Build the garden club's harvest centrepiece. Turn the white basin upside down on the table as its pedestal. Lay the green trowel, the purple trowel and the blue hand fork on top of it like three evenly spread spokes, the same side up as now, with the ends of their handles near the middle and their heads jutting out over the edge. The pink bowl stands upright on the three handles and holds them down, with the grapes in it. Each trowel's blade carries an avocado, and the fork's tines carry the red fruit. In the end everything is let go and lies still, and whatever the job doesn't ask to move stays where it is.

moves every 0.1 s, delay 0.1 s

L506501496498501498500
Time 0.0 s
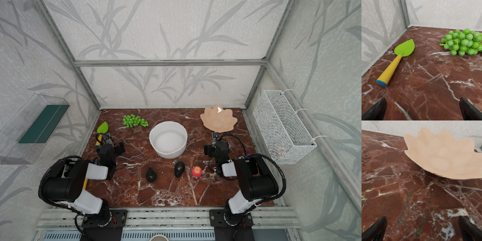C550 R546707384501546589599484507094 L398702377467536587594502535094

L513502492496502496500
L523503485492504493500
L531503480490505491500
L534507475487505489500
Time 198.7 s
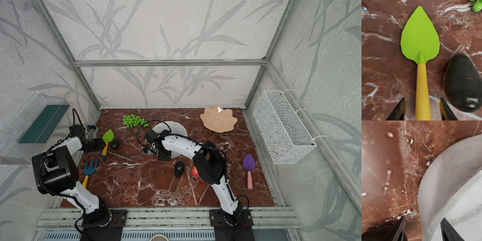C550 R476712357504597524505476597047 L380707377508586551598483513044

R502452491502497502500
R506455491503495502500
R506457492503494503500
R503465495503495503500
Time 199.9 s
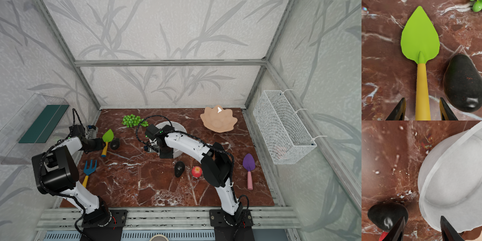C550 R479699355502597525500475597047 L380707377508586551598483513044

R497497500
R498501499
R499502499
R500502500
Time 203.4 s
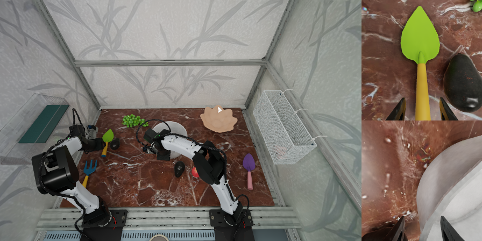C550 R475712358503597525508475596047 L380707377508586551598483513044

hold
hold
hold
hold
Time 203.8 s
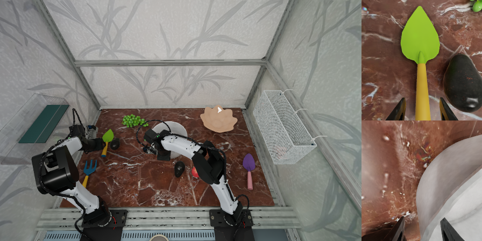C550 R475712358503597526507474596047 L380707377508586551598483513044

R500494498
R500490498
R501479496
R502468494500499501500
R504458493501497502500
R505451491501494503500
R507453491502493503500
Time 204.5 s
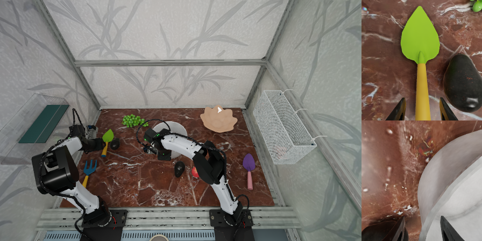C550 R477709357506597524505476597047 L380707377508586551598483513044

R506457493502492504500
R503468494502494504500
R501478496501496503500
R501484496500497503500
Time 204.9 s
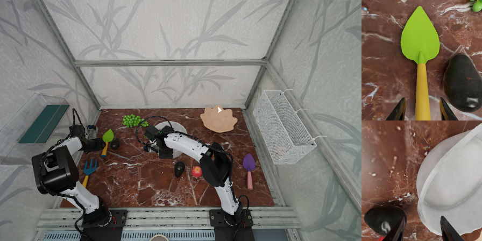C550 R479701356503597526500474597047 L380707377508586551598483513044

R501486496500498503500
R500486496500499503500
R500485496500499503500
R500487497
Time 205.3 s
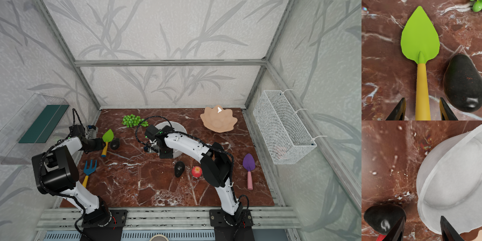C550 R479701355503597526498474597047 L380707377508586551598483513044

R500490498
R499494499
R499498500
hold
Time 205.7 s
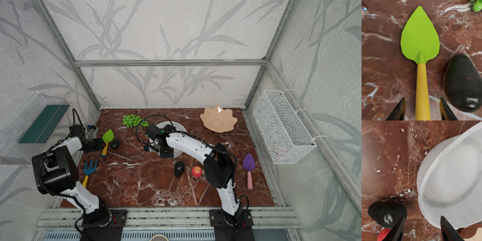C550 R479698354501597526498474597047 L380707377508586551598483513044

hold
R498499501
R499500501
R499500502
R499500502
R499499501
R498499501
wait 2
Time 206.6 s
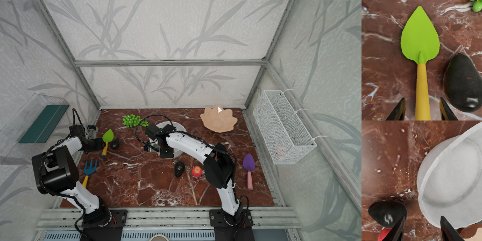C550 R479697355501597526498474597047 L380707377508586551598483513044

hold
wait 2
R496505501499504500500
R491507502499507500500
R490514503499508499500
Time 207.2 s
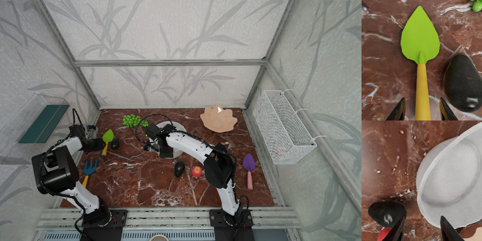C550 R479696355500596527499473596047 L380707377508586551598483513044

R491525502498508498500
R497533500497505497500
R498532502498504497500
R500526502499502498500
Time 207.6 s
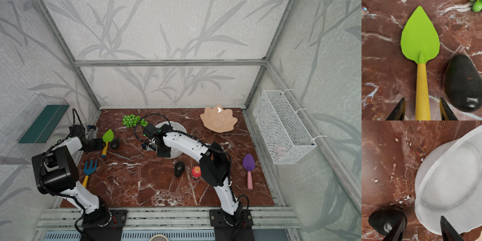C550 R476699357500597526505474596047 L380707377508586551598483513044

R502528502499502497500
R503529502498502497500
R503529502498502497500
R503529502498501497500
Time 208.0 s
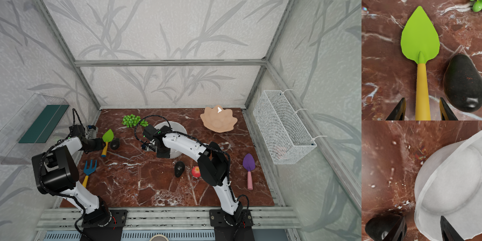C550 R475703357500596527506473596047 L380707377508586551598483513044

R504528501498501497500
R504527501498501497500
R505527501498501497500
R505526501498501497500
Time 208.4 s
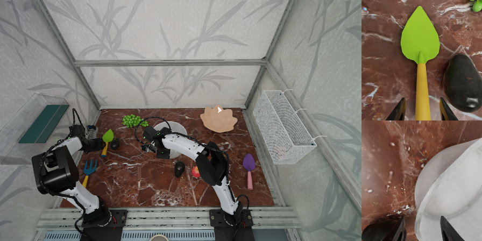C550 R474706358500596527506473596047 L380707377508586551598483513044

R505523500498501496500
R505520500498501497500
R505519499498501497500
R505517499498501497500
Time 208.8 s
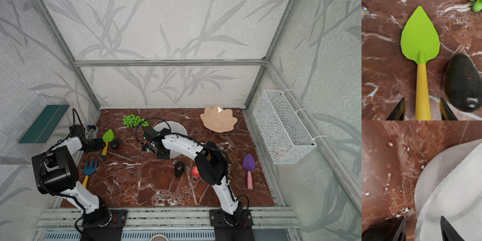C550 R474708359500596527506473596047 L380707377508586551598483513044

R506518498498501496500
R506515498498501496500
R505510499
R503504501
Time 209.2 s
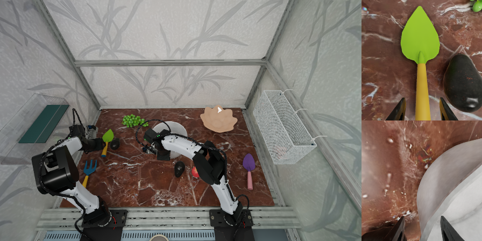C550 R475712358502597525505475597047 L380707377508586551598483513044

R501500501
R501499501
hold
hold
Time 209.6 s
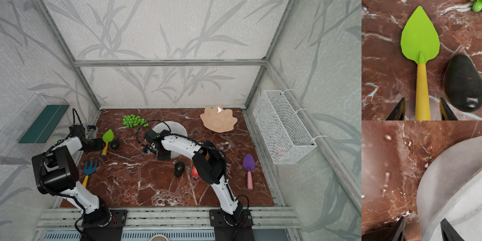C550 R475712358503597525506475597047 L380707377508586551598483513044

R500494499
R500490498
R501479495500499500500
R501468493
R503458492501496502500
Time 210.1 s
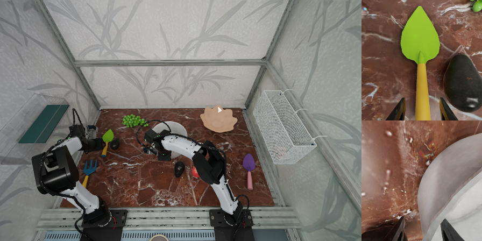C550 R477712357505597524505476597047 L380707377508586551598483513044

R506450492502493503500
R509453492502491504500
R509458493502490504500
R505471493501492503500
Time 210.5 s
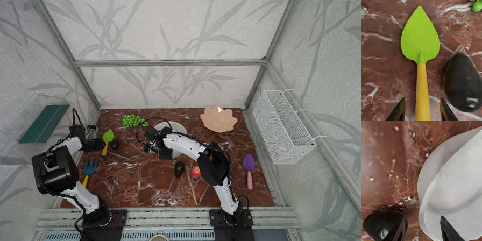C550 R478704356503597525502475597047 L380707377508586551598483513044

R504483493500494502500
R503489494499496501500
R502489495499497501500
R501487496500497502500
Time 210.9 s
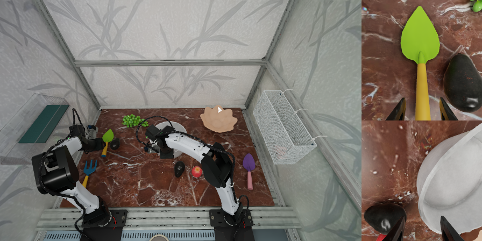C550 R480701355503597526498474597047 L380707377508586551598483513044

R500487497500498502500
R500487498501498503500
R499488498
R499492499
